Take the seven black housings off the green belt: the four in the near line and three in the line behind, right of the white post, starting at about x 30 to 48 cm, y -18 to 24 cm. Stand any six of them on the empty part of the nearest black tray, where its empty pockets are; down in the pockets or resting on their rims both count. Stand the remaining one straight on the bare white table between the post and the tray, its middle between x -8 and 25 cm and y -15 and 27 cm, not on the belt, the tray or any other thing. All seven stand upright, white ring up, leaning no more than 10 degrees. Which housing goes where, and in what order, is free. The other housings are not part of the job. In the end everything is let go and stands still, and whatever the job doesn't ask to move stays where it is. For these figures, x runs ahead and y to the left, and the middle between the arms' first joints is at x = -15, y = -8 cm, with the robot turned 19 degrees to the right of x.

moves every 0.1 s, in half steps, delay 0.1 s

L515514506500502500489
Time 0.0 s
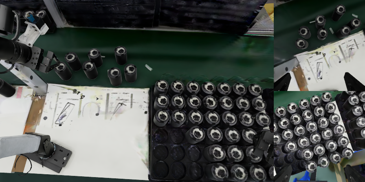C565 R595627270519588545592500462095 L422628343518589542592500461095

L528526510500504500489
L547544516502508499495
L556550524506510498500
L561550530509510495500
L562544534511512494500
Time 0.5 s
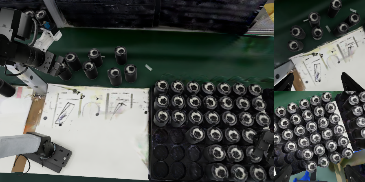C565 R595627270519588545592500462095 L429637344520591537589500455084

L563540538513512494500
L565542537513514494500
L566550539511516494500
L566552539511516494500
L568550539511518494500
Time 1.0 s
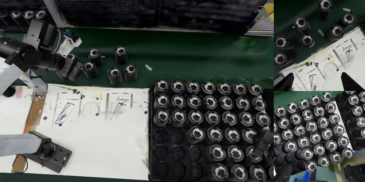C565 R595627270519588545592500462095 L442649349525589538583500444084

L571548537511520494500
L573548535511520494500
L573548535510522492500
L572550533510520492500
L572548533510520492500
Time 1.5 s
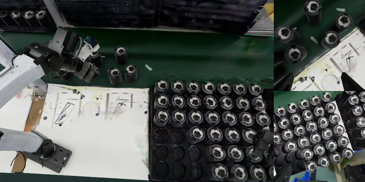C565 R595627270519588545592500462095 L453660353530588537577500436084

L554532524508514493500
L551526521508512493500
L546524518506510494500
L546528518504510494500
L536528513503508497500
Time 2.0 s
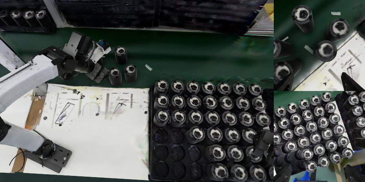C565 R595627270519588545592500462095 L463667357534586537572501431084

L531522511503506497500
L528516508503504497500
L526516508
L521518508
L520518508
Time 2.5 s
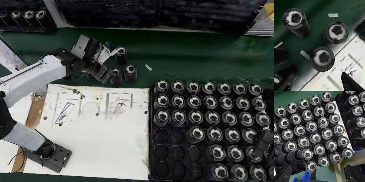C565 R595627270519588545592500462095 L468671359536586537570502428084

L518516509
L518516509
L515512508
L511508507
L508504506
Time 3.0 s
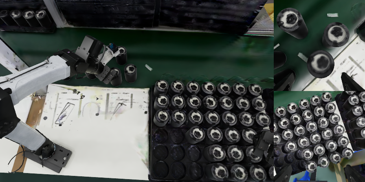C565 R595627270519588545592500462095 L470673359536586537569502428084

L506502504
L506504504
L506504504
L505504503
L503502501
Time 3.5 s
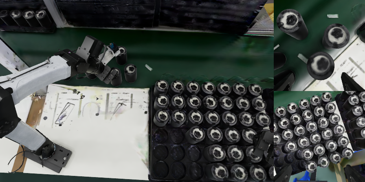C565 R595627270519588545592500462095 L471674360536586537570502428084

hold
hold
hold
L508522504
L513542508
L516568511
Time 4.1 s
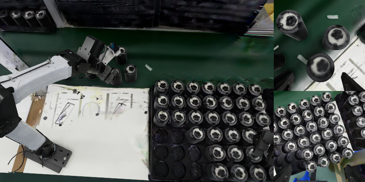C565 R595627270519588545592500462095 L472675360537585538570501429084

L517582513
L513564513
L511540513
L508512510504500494500
L507502508504500494500
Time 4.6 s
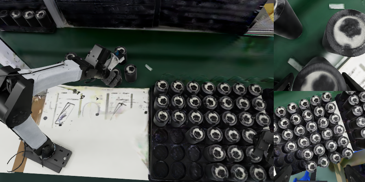C565 R595627270519588545592500462095 L474688362536586536570501429084

L503502503
L499504498
L499506496
L497506497
L499504496498500501460
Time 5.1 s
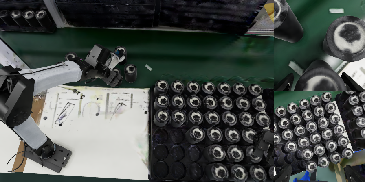C565 R595627270519588545592500462095 L474688363537585538570501429084

L499502496498500501460
L499502498498500501460
L497502499498500501460
L499502498498500501460
L499502498498502501460
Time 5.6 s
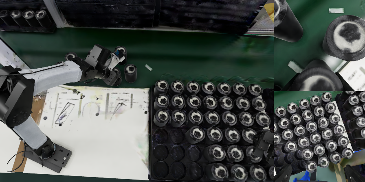C565 R595627270519588545592500462095 L474688362537585538570501429061

L501478483
L501454470
L501428458
L503406451
L510392446
L513390445
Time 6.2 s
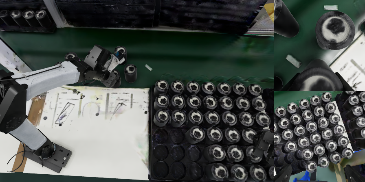C565 R595627270519588545592500462095 L474683356536587534569500428061

L519402443506496498490
L522414440508496497490
L527434434506494498490
L530446433508494497490
L534454436508492497490
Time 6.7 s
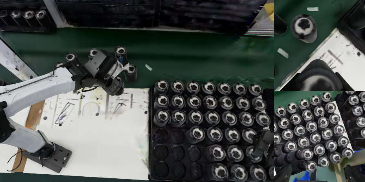C565 R595627270519588545592500462095 L480673341536588532567500426061

L534458436507492496490
L532460437507490496490
L530460439507490496490
L530460439507490496490
L533458441508490493490
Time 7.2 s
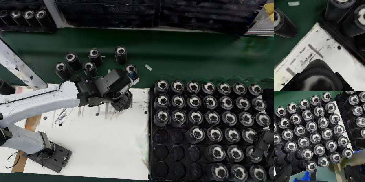C565 R595627270519588545592500462095 L489672324534589530565500424061

L538454443508488493490
L542452444508488493490
L548456446508488493490
L546468447507490496490
L544476448506490498490
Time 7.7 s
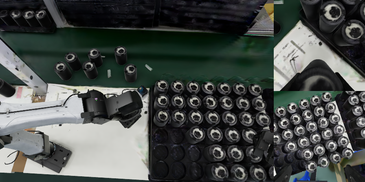C565 R595627270519588545592500462095 L497669308535589530565500424061

L546474449506490498490
L553470451507490496490
L556470452507490496490
L559472455507490496490
L560474459506490498490
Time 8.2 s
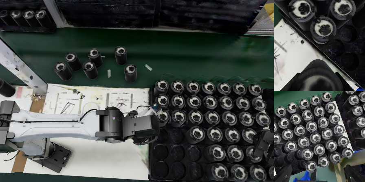C565 R595627270519588545592500462095 L509669292534589529565500424061

L565474466506490498490
L568474471506490498490
L572478481508492497490
L572482489508492499490
L544482500508494499490
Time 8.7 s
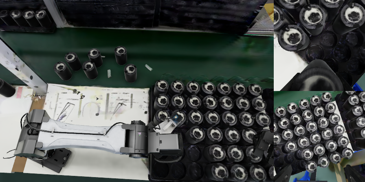C565 R595627270519588545592500462095 L526669283534590529566500425061

L539486508508494499490
L532488513509494501490
L543486515508496499490
L534488514508496497490
L521492518508496499490
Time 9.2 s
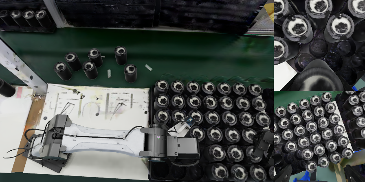C565 R595627270519588545592500462095 L534671282533590529566500425061

L515490520508498499490
L518488522508498497490
L518486523508498497490
L517486526508496497490
L517486526508498497490
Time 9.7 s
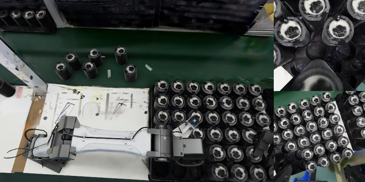C565 R595627270519588545592500462095 L538674283532590529567500426061

L515488525508498497490
L512486523508498497490
L509482520508500497490
L504480520508500497490
L504478518508500497490
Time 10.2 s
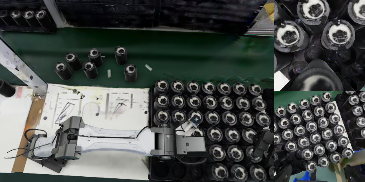C565 R595627270519588545592500462095 L540675284532590530567500426061

L504478518508500497490
L504478518508500497490
L502480518508500497490
L500488513506498500490
L498492507
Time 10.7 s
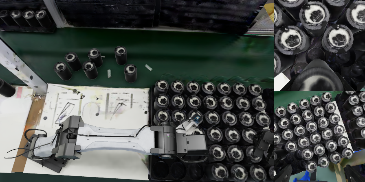C565 R595627270519588545592500462095 L540673286533589532567501426061

L499494503
hold
L497506499
L499506498
L499506498
L499504498
L499504498
L499504498
hold
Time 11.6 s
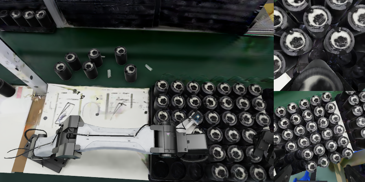C565 R595627270519588545592500462095 L540672286533589533568502426061

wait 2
L506510504
L512520511
L518528515
L523528520
L528520520
L531510517497502492490
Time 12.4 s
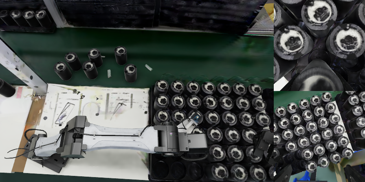C565 R595627270519588545592500462095 L541678288530589533568505427061

L525508511497504492490
L520506504496504495490
L515506501
L511506501
L511506501
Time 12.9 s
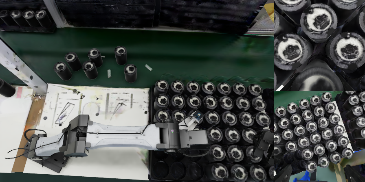C565 R595627270519588545592500462095 L543678290532589534568504427061

L511508501
L511516501499502496490
L509522501502502493490
L504526499504502492490
L498524494506502492490
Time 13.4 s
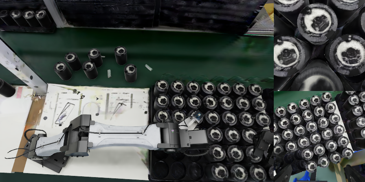C565 R595627270519588545592500462095 L544684291532588534568503427061

L498502494506502487490
L497504492507502489490
L498504494504502492514
L498502494503502497512
L494504496500502500511
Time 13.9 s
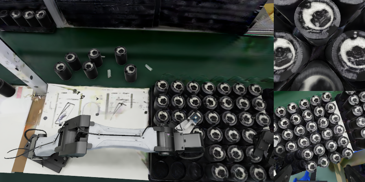C565 R595627270519588545592500462095 L544685291537585537568502427067

L497496497
L497496497
L496496495
L491472492
L490446489
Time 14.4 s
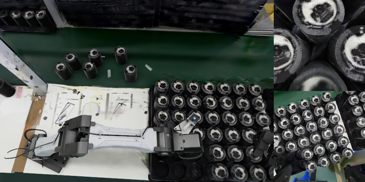C565 R595627270519588545592500462095 L543687291536586537568503427072

L484416484
L483390480
L477372489500500494512
L468372500500500494512
L451400529501500496507
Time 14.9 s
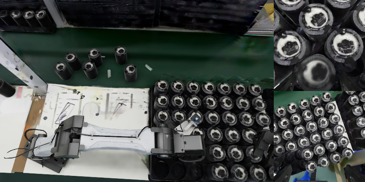C565 R595627270519588545592500462095 L541674288538585536567502426084

L442426547
L438458567
L445478577
L454490576
L462488570499506496500
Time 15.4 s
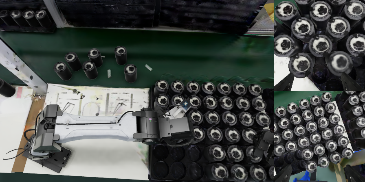C565 R595627270519588545592500462095 L530667299536585538568504427084

L465482566497508492500
L467474566499508490500
L467474566499508490500
L468476568499508490500
L467480566499510490500
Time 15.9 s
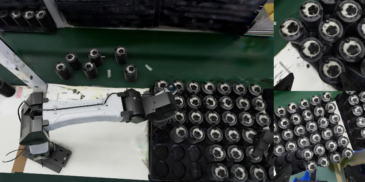C565 R595627270519588545592500462095 L521668314535586537568504426084

L467482566499510492500
L467480566499510492500
L469478565501510491500
L467480566501510491500
L466480564501510491500
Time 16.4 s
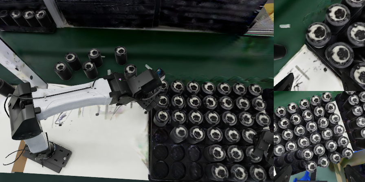C565 R595627270519588545592500462095 L511669329535586536567504426084

L467480566501510489500
L467480566501510489500
L467482566501510491500
L468482563501510491500
L468488563501512491500
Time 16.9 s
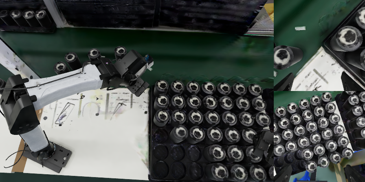C565 R595627270519588545592500462095 L501669346536586536566503425084

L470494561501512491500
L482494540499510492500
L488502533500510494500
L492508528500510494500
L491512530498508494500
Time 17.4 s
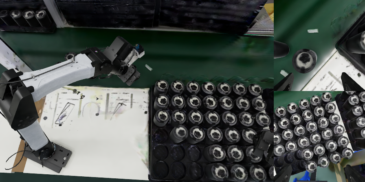C565 R595627270519588545592500462095 L495669356538585536565503424084

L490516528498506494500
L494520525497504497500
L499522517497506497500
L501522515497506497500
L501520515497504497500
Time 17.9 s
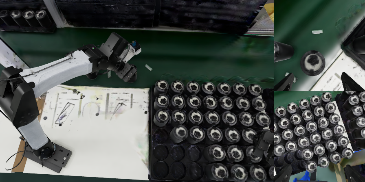C565 R595627270519588545592500462095 L492671361539585536564503423084

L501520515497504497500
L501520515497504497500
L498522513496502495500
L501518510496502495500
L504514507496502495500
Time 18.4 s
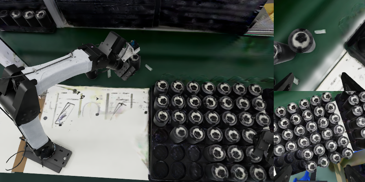C565 R595627270519588545592500462095 L490673363539585535563503423084

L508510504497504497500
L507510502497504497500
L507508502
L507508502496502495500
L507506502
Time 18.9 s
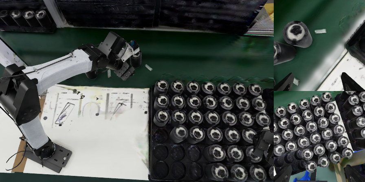C565 R595627270519588545592500462095 L490674364540585535563502422084

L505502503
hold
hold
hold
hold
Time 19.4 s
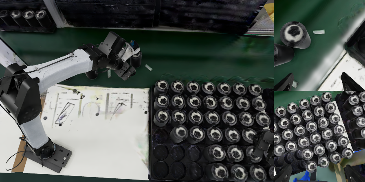C565 R595627270519588545592500462095 L491674364542584533562500422084

hold
L492484513501502502500
L487468525
L478454543501508502500
L473448553501514502500
L467464553499520503500
L464484550496524506500
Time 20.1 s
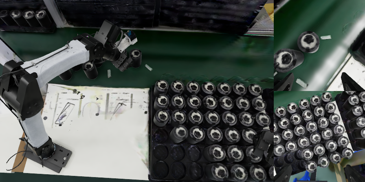C565 R595627270519588545592500462095 L488667374544583535561501421084

L464504545494528506500
L468512542494528506500
L479510520495524504500
L484510514497520503500
L489508510496518501500
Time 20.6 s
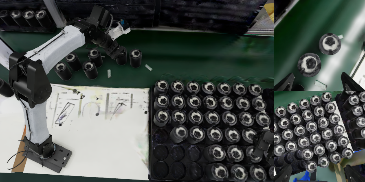C565 R595627270519588545592500462095 L480669387545584530553501415084

L491508518498516501500
L490508516498512501500
L490510509496510501500
L495508504496508501500
L497504503498508501500
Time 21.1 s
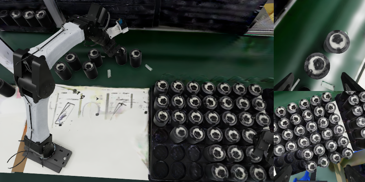C565 R595627270519588545592500462095 L478672391547584527548501412084

L497506503498506501500
L495506504
L496506506
L497504505
hold
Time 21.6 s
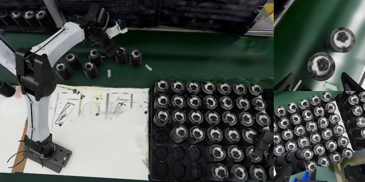C565 R595627270519588545592500462095 L477674393546585526547501412084

L502494499
L503492497
L504492494
L503494495
L503494495
L503494495
L501498496
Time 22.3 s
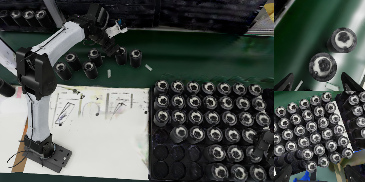C565 R595627270519588545592500462095 L477674394547584526546501411084

L501502496
L501502496
L499502498
hold
hold
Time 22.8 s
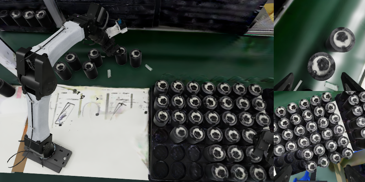C565 R595627270519588545592500462095 L477674393547585524546500411084

hold
L509522501501500496500
L518544503502500493500
L525570504
L530586507
L525570513
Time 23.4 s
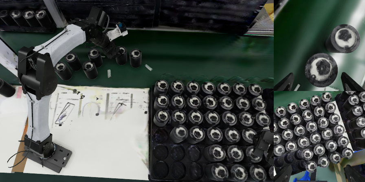C565 R595627270519588545592500462095 L478680393548584524545500411084

L521550508
L516524505
L512508504
L509506503
L508508497
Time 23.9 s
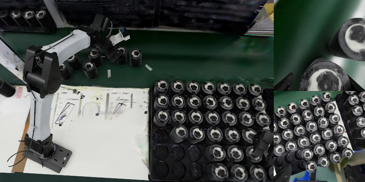C565 R595627270519588545592500462095 L480688395549583525545500411084

L507508496
L506510494
L506510494498498501460
L504508494498498501460
L502504499500498500460
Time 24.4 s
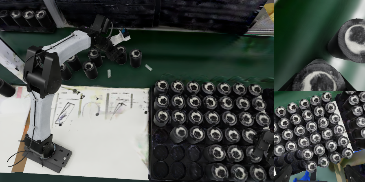C565 R595627270519588545592500462095 L480688395550583525545500411063

L498502501500498500460
L498504501500500500460
L497502499501500502460
L486480503
L473456509
L462430513
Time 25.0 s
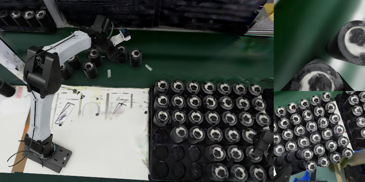C565 R595627270519588545592500462095 L481688395550583525545500411060

L455406517
L458386512
L465382497506502498490
L486398456
L503398434505502496490
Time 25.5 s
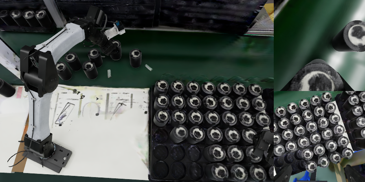C565 R595627270519588545592500462095 L474681396547585523548498412060

L516404421509500495490
L529418417511500494490
L536436423511496494490
L534446432513494496490
L530446439513490496490
